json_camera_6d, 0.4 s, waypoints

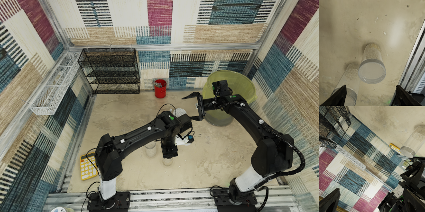R 133 11 768, -92 16 35, 16 99 -4, 94. L 41 214 756, 0 63 77, 15 77 -63, 77. Camera 885, -1 -63 -78
{"right": {"position": [0.133, 0.011, 0.768], "rotation": [0.347, -0.020, 0.938, 0.160, 0.986, -0.038], "gripper": 0.094}, "left": {"position": [0.041, 0.214, 0.756], "rotation": [0.989, -0.116, 0.096, 0.151, 0.765, -0.626], "gripper": 0.077}}

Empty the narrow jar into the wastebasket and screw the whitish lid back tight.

{"right": {"position": [0.133, 0.011, 0.768], "rotation": [0.346, -0.019, 0.938, 0.160, 0.986, -0.039], "gripper": 0.094}, "left": {"position": [0.043, 0.216, 0.760], "rotation": [0.987, -0.124, 0.107, 0.164, 0.761, -0.628], "gripper": 0.078}}
